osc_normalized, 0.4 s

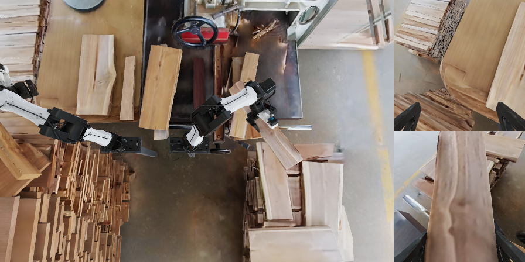R 86 -539 141, -59 -51 -63, -57 81 -14, 82. L 203 526 260, 47 33 -82, 39 -91 -15, 95. Camera -112 -217 1087, 17 0 -98, 1 -100 0

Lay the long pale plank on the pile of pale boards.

[-0.285, -0.183, -0.033, 0.006, -0.002, -0.205, 0.12, 0.000, 0.000, 0.000, 0.000, 0.000, 0.000, -1.00]
